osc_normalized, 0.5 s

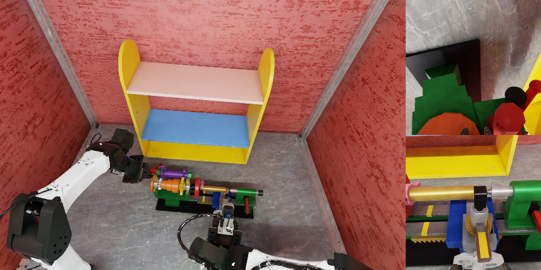R 217 -119 148, 92 -8 -38, -8 -100 1, 34. L 358 176 149, 20 -44 -88, 96 -7 26, 13. Camera -60 -33 882, 66 0 -75, 4 -100 3

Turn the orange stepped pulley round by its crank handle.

[0.000, 0.000, 0.000, 0.000, 0.000, 0.000, 0.27, -0.096, 0.008, 0.042, -0.004, 0.024, 0.005, 1.00]
